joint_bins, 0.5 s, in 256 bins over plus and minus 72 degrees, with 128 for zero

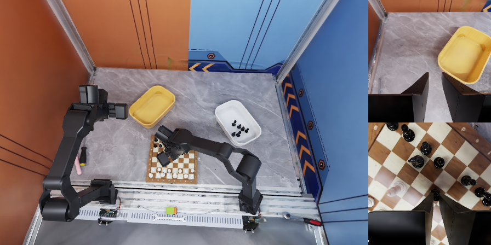R joints 60 110 77 -47 3 21, 205 21 41, 13 11 -99, 61 -79 -1, 5. L joints 0 68 67 -47 0 0, 327 304 235, 67 0 -75, 0 -100 0, 17. Camera -105 -19 940, 47 1 -88, 5 -100 1

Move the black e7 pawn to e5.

128 128 127 129 128 128 53 128 128 128 128 128 128 52
